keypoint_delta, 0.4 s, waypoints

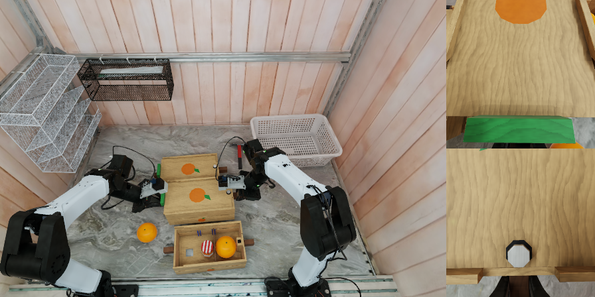R 56 773 410, -42 91 -5, -8 1 100, 16. L -218 772 387, 72 70 5, 9 -1 -100, 16. Camera 882, 0 77 63, 100 0 0

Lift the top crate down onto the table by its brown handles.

R498525504500501518502501486 L500524501496503520498502488
